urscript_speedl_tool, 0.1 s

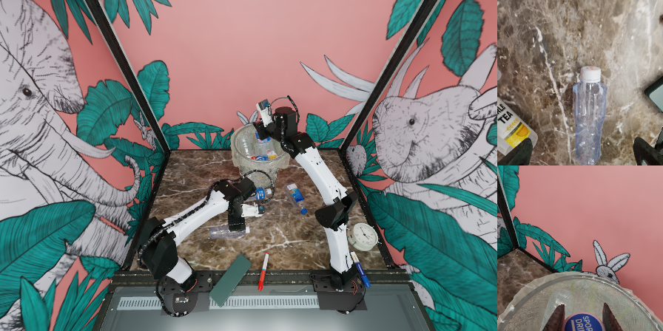R 42 492 640, -52 27 81, 83 -9 56, 30. L -40 756 314, 9 99 4, 11 3 -99, 84. Camera 890, 0 78 63, 100 0 0

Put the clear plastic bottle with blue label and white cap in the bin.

speedl(in_tool([-0.018, 0.012, 0.008, -0.04, -0.01, 0.09]), a=5) # right
rq_move(188) # right
speedl(in_tool([0.003, 0.011, 0.045, -0.05, -0.10, 0.04]), a=5) # left
rq_move(17) # left
